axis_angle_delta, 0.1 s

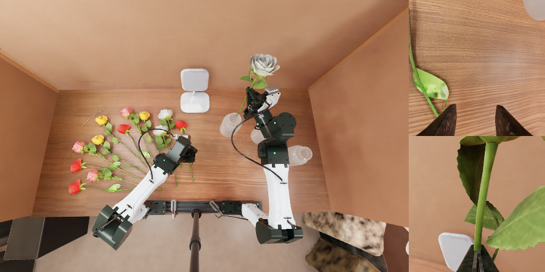R 459 -189 447, 92 39 -3, 38 -91 -17, 3. L 275 21 138, 29 -41 -87, -3 -91 42, 33. Camera 149 -7 998, 24 -4 -97, 1 -100 4

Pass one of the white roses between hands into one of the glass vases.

right position: -0.1 -0.6 0.6; rotation: 0.99 -0.02 -0.15 0.8; gripper: 0.0
left position: -1.8 0.1 -1.7; rotation: 0.49 0.66 0.57 18.4; gripper: 3.4
